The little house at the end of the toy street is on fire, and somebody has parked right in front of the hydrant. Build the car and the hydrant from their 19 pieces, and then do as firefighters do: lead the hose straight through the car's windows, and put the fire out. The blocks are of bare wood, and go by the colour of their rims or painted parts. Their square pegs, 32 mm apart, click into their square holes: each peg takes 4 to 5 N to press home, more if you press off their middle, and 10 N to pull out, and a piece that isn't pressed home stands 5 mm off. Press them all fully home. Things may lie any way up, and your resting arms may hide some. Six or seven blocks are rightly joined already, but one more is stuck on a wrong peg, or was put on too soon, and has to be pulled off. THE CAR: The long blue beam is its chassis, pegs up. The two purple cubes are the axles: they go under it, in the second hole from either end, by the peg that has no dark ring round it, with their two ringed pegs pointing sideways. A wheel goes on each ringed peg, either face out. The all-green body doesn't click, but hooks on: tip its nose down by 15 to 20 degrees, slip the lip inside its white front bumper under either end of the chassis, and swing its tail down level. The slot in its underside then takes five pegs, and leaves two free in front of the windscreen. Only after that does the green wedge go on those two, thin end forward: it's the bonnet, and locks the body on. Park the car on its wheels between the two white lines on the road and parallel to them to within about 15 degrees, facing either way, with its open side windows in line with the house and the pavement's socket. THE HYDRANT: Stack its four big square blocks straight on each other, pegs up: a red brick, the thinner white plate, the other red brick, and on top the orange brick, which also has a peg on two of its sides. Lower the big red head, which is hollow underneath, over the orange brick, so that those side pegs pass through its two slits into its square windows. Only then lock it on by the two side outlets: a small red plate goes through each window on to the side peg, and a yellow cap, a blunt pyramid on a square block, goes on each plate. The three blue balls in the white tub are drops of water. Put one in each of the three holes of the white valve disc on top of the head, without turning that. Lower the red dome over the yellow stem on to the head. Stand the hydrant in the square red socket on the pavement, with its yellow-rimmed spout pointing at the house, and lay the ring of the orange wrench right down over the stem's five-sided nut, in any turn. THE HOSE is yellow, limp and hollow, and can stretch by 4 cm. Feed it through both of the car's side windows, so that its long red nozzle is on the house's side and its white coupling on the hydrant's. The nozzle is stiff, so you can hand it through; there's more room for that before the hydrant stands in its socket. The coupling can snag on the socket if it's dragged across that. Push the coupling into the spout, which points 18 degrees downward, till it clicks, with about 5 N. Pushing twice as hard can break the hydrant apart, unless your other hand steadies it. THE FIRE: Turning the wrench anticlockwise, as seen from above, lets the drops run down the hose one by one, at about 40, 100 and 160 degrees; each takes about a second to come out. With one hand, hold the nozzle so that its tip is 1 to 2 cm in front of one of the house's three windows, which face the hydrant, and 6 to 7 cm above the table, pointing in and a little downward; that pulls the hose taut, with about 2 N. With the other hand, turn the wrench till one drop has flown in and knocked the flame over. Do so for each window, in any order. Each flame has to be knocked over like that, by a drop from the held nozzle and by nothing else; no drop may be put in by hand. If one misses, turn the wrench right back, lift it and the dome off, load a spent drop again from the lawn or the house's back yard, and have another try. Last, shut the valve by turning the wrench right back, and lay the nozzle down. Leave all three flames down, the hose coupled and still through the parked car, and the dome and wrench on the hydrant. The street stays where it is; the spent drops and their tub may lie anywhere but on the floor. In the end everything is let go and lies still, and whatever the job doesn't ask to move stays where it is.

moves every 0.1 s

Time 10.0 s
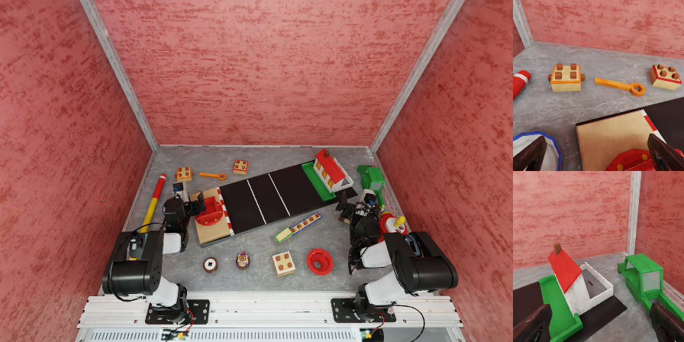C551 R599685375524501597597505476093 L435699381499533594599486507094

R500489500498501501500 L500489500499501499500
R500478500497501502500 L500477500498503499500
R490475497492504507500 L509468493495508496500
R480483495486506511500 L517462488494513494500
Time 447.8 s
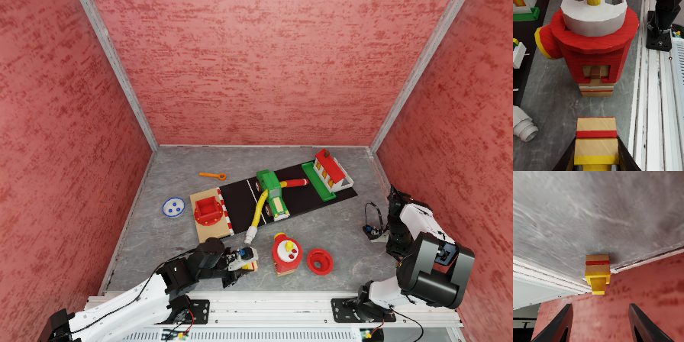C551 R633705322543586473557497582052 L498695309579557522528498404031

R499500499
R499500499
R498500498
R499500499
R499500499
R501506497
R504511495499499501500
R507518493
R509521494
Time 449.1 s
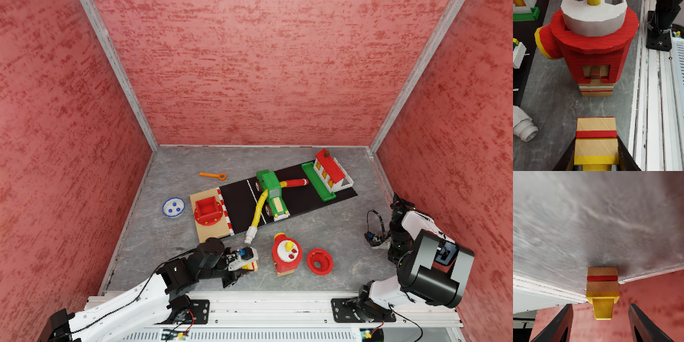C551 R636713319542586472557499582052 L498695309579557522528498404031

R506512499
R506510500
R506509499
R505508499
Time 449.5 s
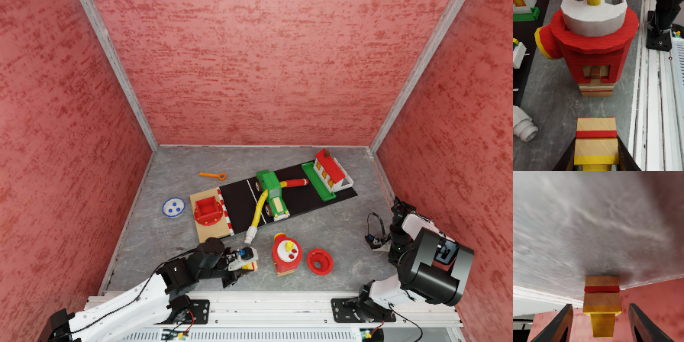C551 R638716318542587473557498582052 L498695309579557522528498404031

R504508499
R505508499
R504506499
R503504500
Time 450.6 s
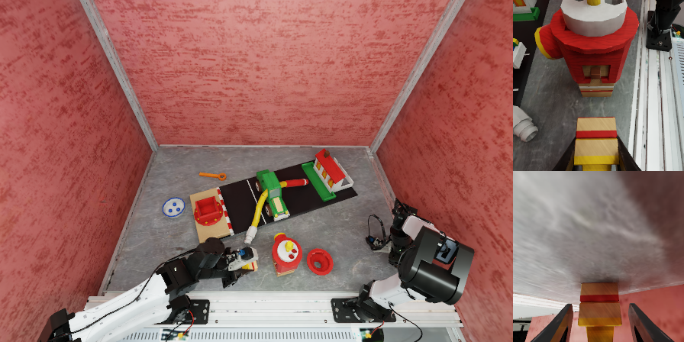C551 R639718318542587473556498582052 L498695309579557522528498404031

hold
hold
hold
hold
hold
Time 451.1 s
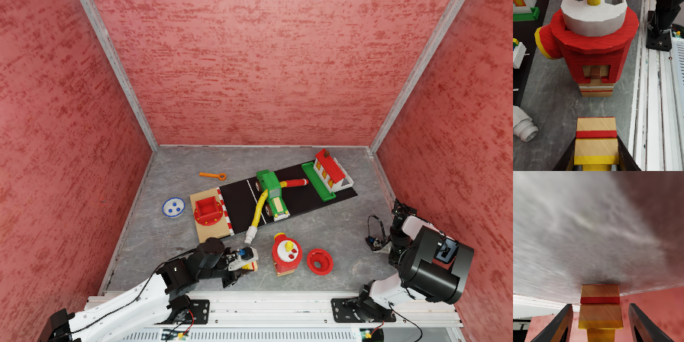C551 R639718318542586473556498583052 L498695309579557522528498404031

R500500500500500500460
R500500500500500500460
R500500500500500500467
R500500500500500500470
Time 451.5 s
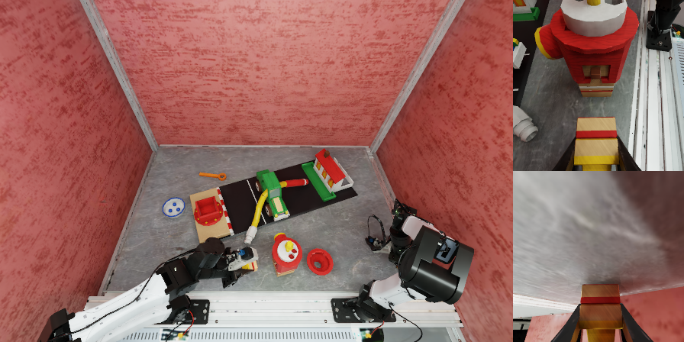C551 R639718318543586473556498583031 L498695309579557522528498404031

R500500500500500500470
R500500500500500500470
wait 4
R500486500 L504505505502500496490
R500473500 L509510510503501491490
R488464501 L513510511504501489490
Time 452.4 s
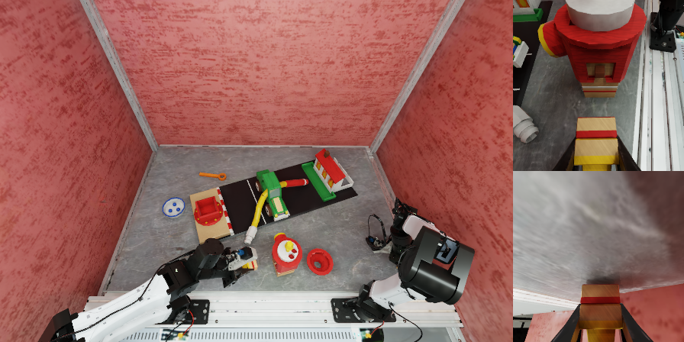C551 R639717317542586472556500583030 L498697311580555523529498404031

R477459504 L518502508504503488490
R470465501 L520491506505503488490
R463471498 L521485505506503489490
R459475496499504501490 L519486503504502492490
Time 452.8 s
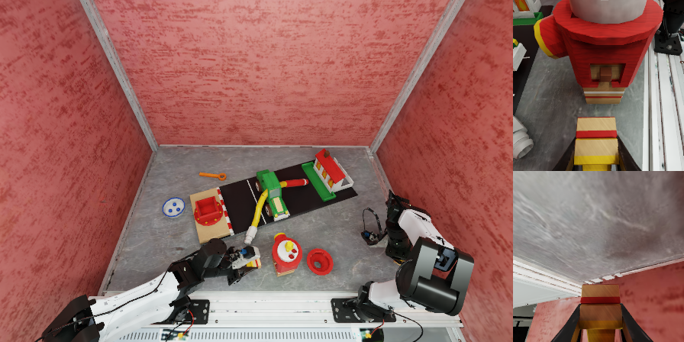C551 R631707320544586474553499585030 L502701313583550523528498404031

R455475497500504501490 L518490501503502494490
R466480496501505501490 L514491501502500495490
R466480495502507501490 L510491503502499496490
R463479496502507502490 L506490503502499496490
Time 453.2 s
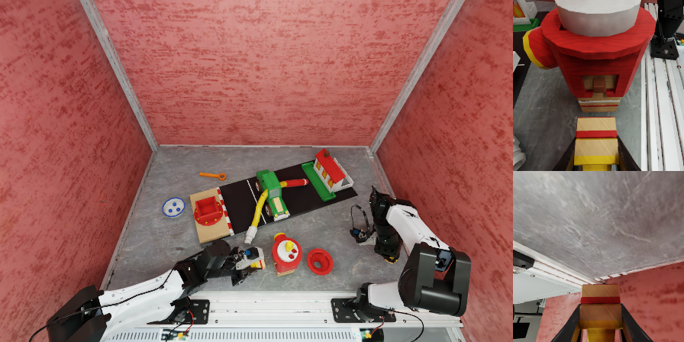C551 R620702320545585473552499585030 L505701313585549522527498404031

R456477499502506502490 L504492503502499497490
R465481497502506502490 L504493502
R469484494501505507490 L504493502
R471487492501503512490 L504493502
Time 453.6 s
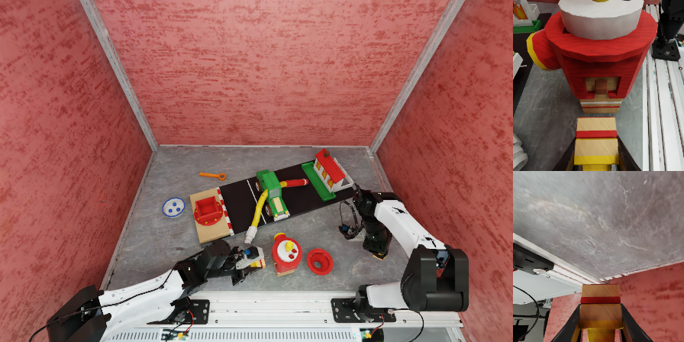C551 R610698322544586475551499586030 L505700313585548523527499404031

R468487495503499519490 L504493501
R465487497504496523490 L504493501
R464488498504493526490 L504494501
R463490499504491528490 L504493501
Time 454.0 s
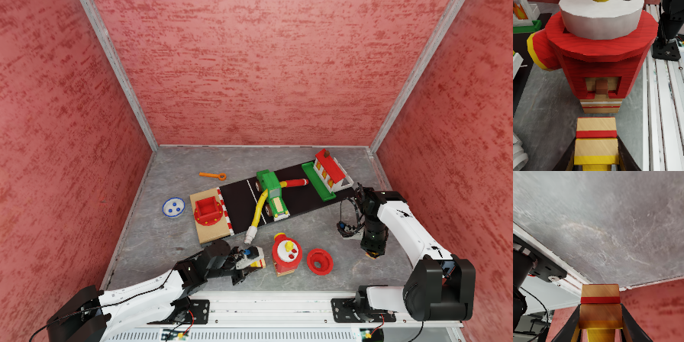C551 R602696322529594480548504588030 L505700313584548523527499404031

R462492499504490529490 L504493501
R462492500504489529490 L504494501
R462492501505489530490 L504494501
R461493503505489530490 L504494501
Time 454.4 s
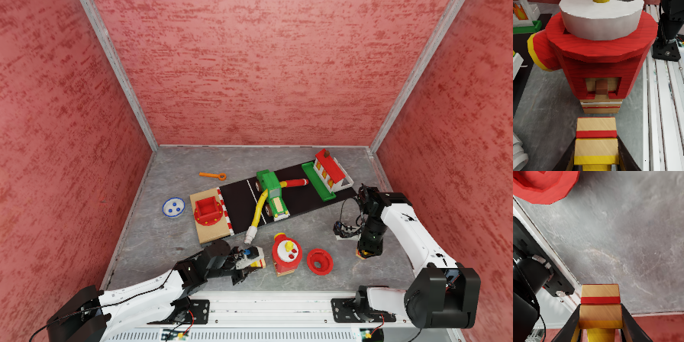C551 R593696322507598483536513592030 L505700313585548523527499404031

R461494504506489530490 L504494501
R460495505507489531490 L504494501
R460496505508489531490 L503494501
R460497504508490531490 L502495501
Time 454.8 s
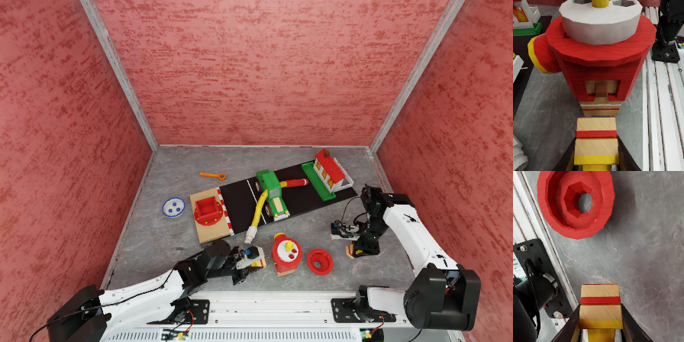C551 R585697322484598485523518596030 L506700313585547523527499404031

R459498504507489531490 L502496501
R459497505508490532490 L502496501
R459497505508490532490 L502496501
R460497505507490532490 L502497501
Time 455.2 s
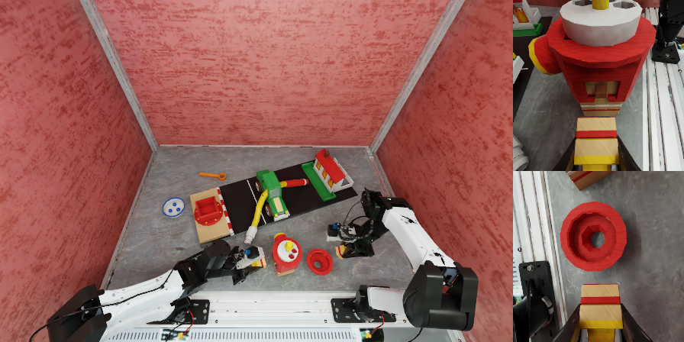C551 R575699322461591486508518598030 L506699313585547524527499404031

R460497506507490532490 L501497501
R460496507507490532490 L501497501
R461495507507491532490 L501497501
R461494507508491533490 L501497501
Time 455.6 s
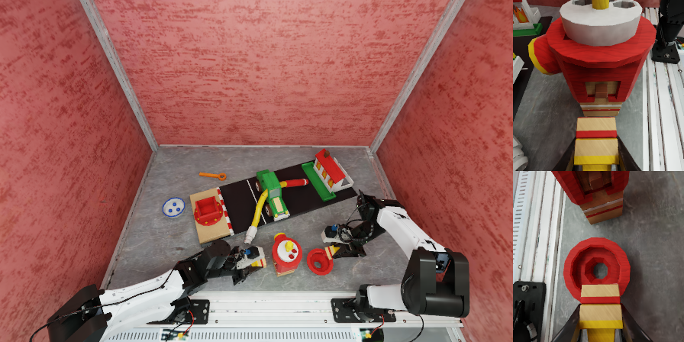C551 R566701323441579483493516598030 L506699313585547524527499404031

R461493506508491533490 L501497501
R462491506508491532490 L501497501
R464490506508492530490 L501497501
R467489505507494528490 L501497501
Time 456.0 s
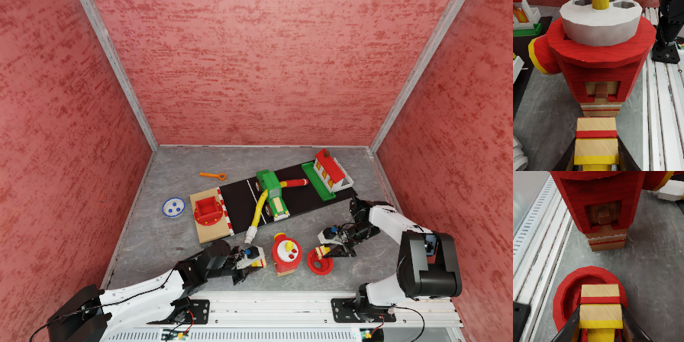C551 R558703324426563479480509598030 L506699313585547524527499404031

R475488504505497522490 L501497501
R478487503504498518490 L501497500
R480487503503499515490 L501498500
R481488501502500513490
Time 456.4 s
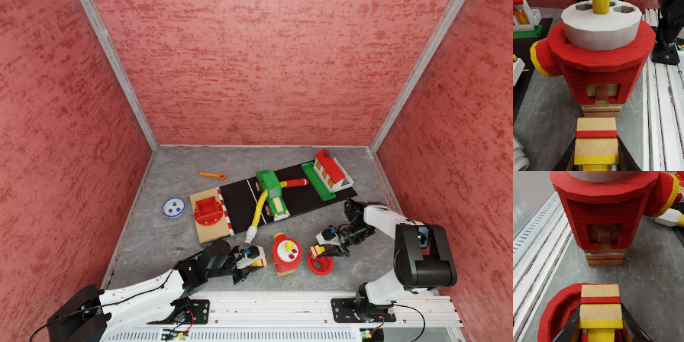C551 R553702324419555478474502597030 L506699313585546524527499404031

R482489500500501511490
R483489500499502509490
R483489500499503508490
R484489500498503507490
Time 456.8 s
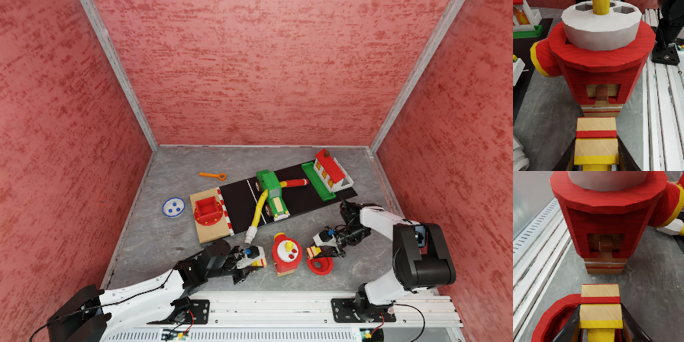C551 R550703323418553477472500596030 L506699313585546524527499404031

R486488500498504506490
R489486502499504506490
R492486502499504506490
R493486501498503506490
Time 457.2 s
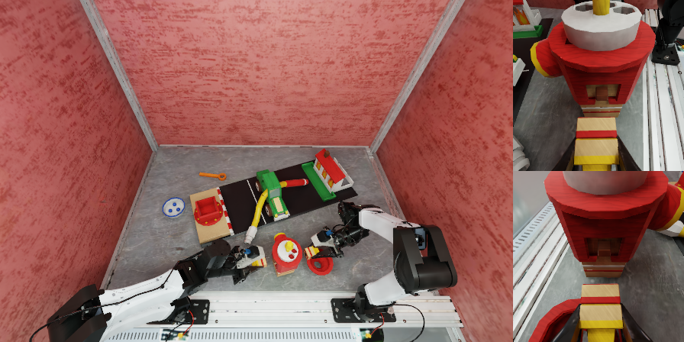C551 R548703323418553478473499596030 L506699313585546524527499404031

R493487500498503506490
R493487500498503506490
R493487500498503506490
R493487500498503507490
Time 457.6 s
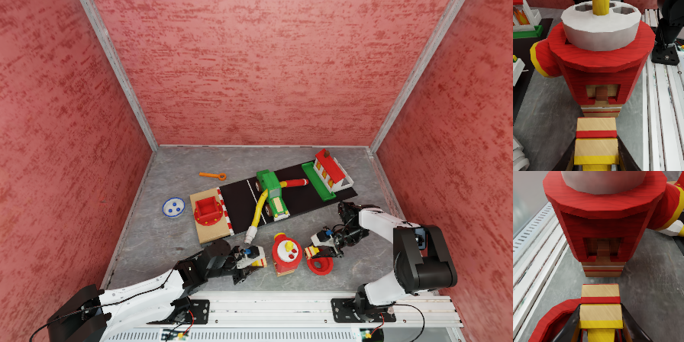C551 R548703323418553478474500596030 L506699313585546524527499404031

R493487500498502507490
R493487500498502506490
R493487500498502506490
R493487500498502506490
R493487500498502506490
R493487500498502506490
R493487500498502506490
R493487500498502506490
R493487500498502506490
R494488500499502506490
R496490500499502504490
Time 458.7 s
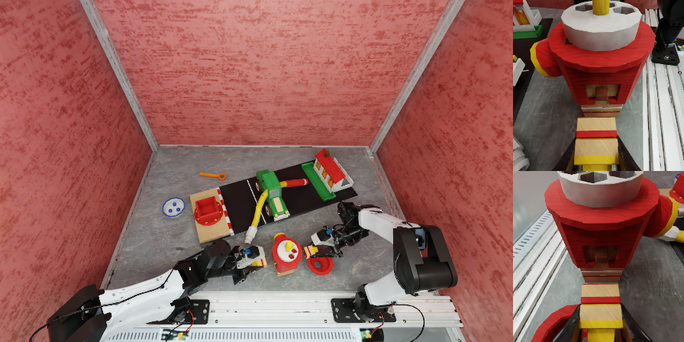C551 R547701324416549478475499597030 L506699313585546524527499404031

R498493500499501503490
R499495499
R499496499
R499497499
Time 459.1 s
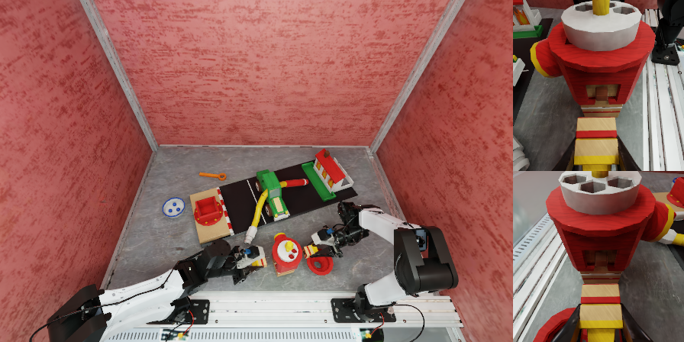C551 R547700323415548479475499597031 L506699313585546524527499404031

R499497500
R499497500
R499497500
R499496500 L501500500
R498494500 L502499499
R496495499 L504499499
R494495499 L506500499
R492496500 L507501501
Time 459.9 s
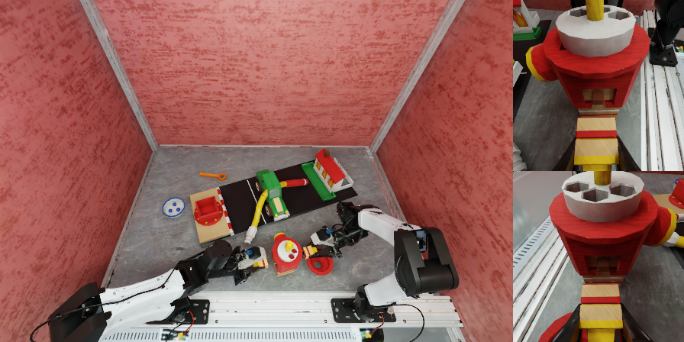C551 R546700323415548477475500597031 L507698313586546523526499404031

R491497501 L508501502
R494499502 L506500502
R495500501 L506499502
R495501501 L505500502
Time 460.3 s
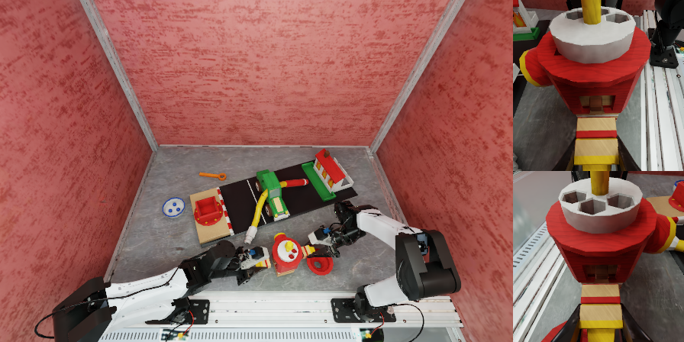C551 R543699322415548477475501597031 L510698313586546523527499404031

R495501500 L505501502
R495500500 L504501502
R497500501 L503500502
R498500501 L502500502
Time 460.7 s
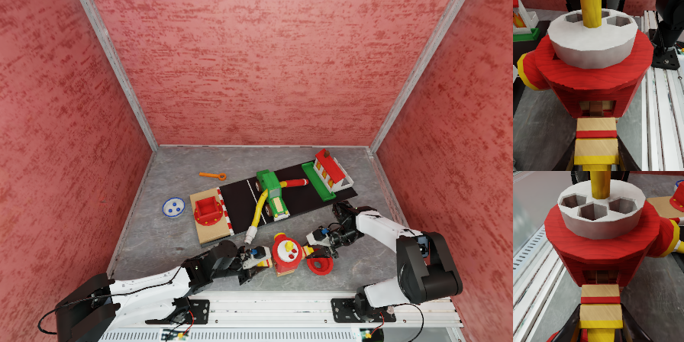C551 R542699322415548477475501597031 L511698313586546524527499404031

hold
hold
L500502500
L500502500
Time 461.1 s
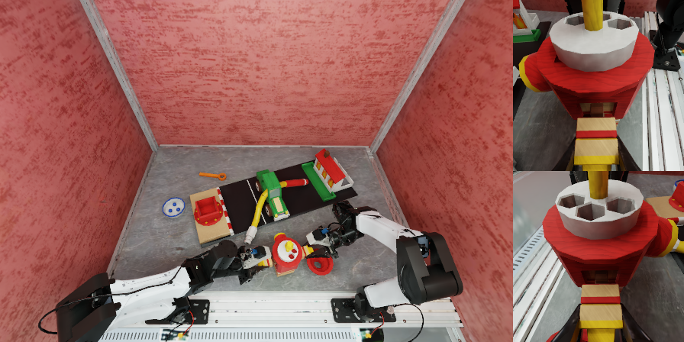C551 R542699322415548478475501597031 L511698313586546524527499404031

L499502500
L499502500
L500502500
L500502500
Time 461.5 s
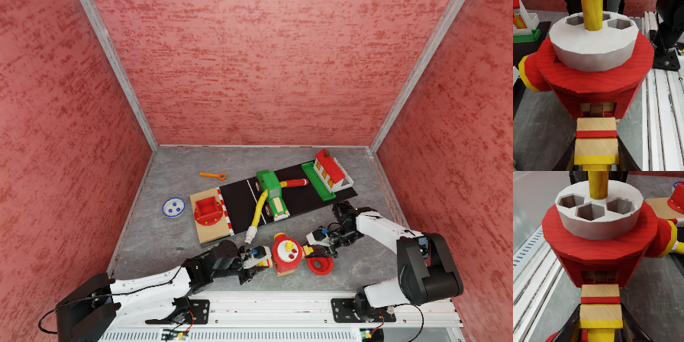C551 R542699322415548479475500597031 L511698313586546524527499404031

L499502500
L499502500
L499502500
L499502500
L499502500
L499502500
L499502500
hold
hold
hold
L500502499
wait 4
R499501500 L501502500
R497502499 L502502501
R497502499 L503502501
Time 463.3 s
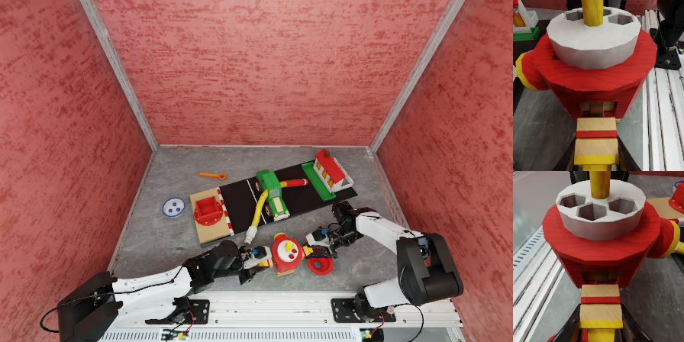C551 R542699322415548478475500597031 L511699313585547524527499404031

R497501500 L503500501
R498500502 L503498501
R497500502 L503497501
R497500502 L504497501
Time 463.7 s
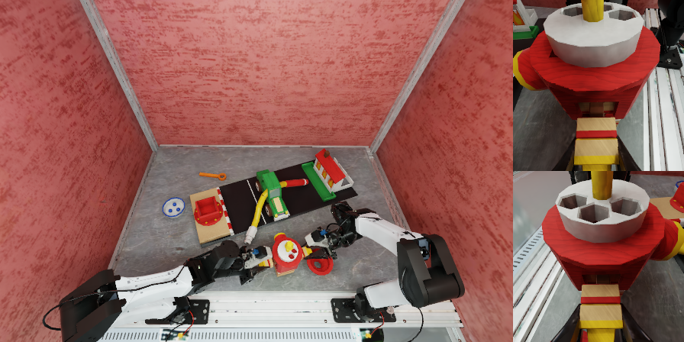C551 R541699321415548478475500597031 L512700313585547523527499404031

R497500502 L504497501
R498500502 L504496501
R498500502 L504494502
R497499501 L505493502
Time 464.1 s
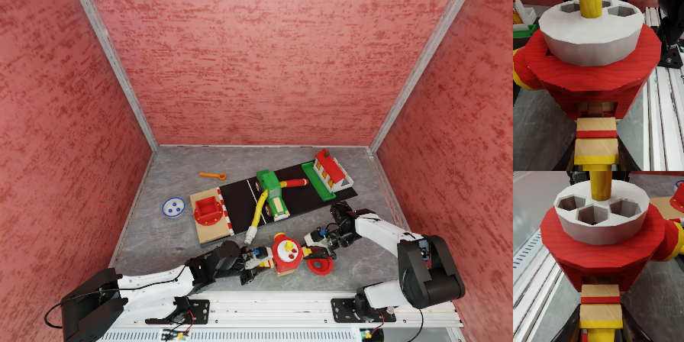C551 R541699321415548478475501597031 L512700313585548523527499404031

R496499501 L506493502
R496499500 L506493502
R496499500 L506493503
R496500500 L506493502
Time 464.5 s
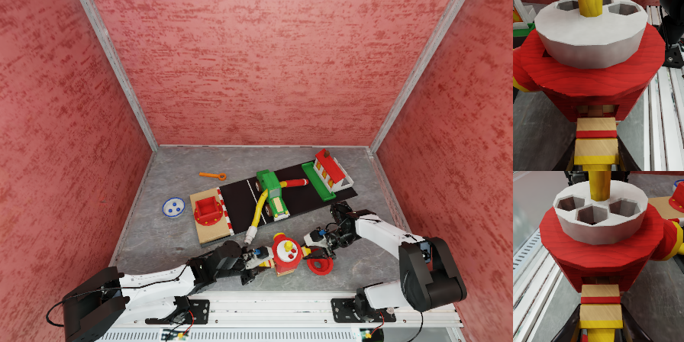C551 R540699321415548479476500597031 L512701313584548523527499404031

R496501501 L506493502
R496501500 L506492502501500497490
R496501500 L506491502501501497490
R496500500 L506490502501501496490
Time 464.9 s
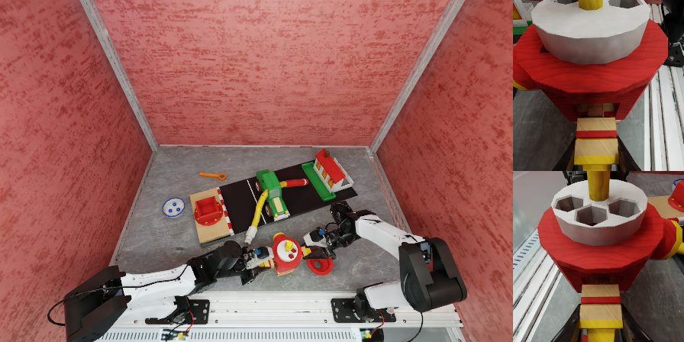C551 R540699322415549479477501597031 L512701313584549523528498404031

R496500500 L506490502501501496490
R496500500 L506490502501501496490
R496500500 L506490501501501496490
R496500500 L506490501501501496490
R496500500 L506490501501501497490
R499500501501499501490 L502493500501500499490
R502500503502499500490 L497496500500498501490
R502499503 L497497500
R505499503502500500490 L493498499
R507500503501502500490 L491501498500498500490
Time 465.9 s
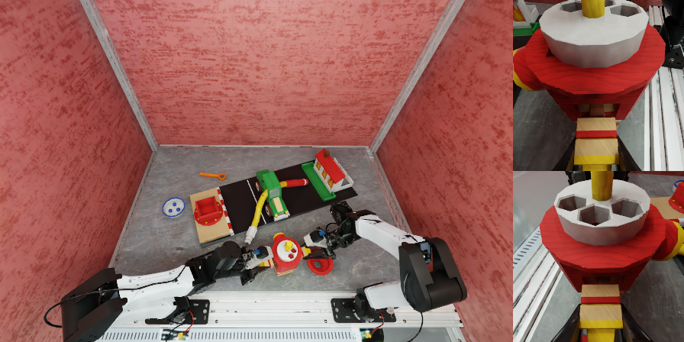C551 R540699322415548479476499597031 L512700314584548525529499404031

R507500503501503500490 L490503497
R507500503501504500490 L489505496500499500490
R508500502501504500490 L488505496500499500490
R507500502501503499490 L490505496
